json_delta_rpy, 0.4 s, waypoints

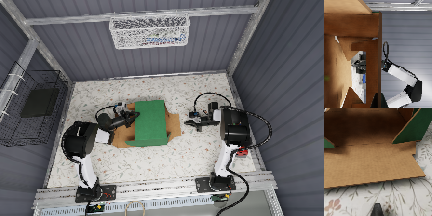R 348 -201 17, 16 88 -44, 99 -16 4, 0. L 376 77 122, 33 -94 2, 0 2 100, 2. Camera -87 -37 962, 51 -2 -86, -7 -100 -1

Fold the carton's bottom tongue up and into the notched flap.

{"right": {"position": {"x": -6.5, "y": 7.0, "z": -3.4}, "rotation": {"roll": 1.6, "pitch": 1.3, "yaw": 0.4}}, "left": {"position": {"x": 0.7, "y": 2.4, "z": -1.7}, "rotation": {"roll": -0.1, "pitch": 0.6, "yaw": 0.0}, "grip": 0.00}}
